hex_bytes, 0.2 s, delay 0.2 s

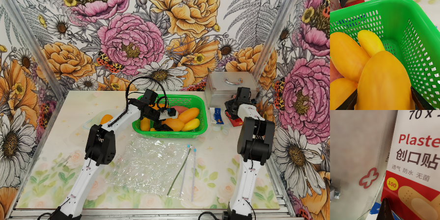R 372 821 717, 5 76 65, 36 59 -72, 0. L 40 809 603, 80 60 -4, -17 18 -97, 66. Camera 878, 1 76 65, 100 -1 0

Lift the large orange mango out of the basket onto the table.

80780B7FB800800800FFF8008058057FE7F97F7BD1
